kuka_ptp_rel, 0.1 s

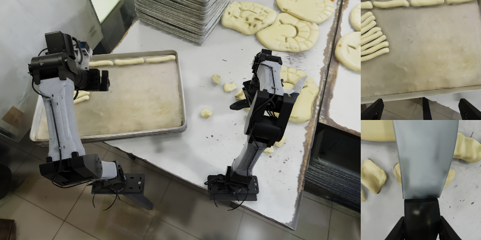R joints -14 104 84 -69 3 60, 330 -319 116, 1 -5 -100, -96 -28 0, 41. L joints 13 77 99 -85 6 11, 274 274 316, 47 0 -88, 1 -100 1, 94. Camera -174 -36 925, 46 2 -89, 1 -100 -1

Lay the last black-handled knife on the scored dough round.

R: PTP_REL {A1 -2.52, A2 4.75, A3 6.22, A4 -1.24, A5 -0.29, A6 -7.76}
R: GRIP(30.2)
L: GRIP(94.6)
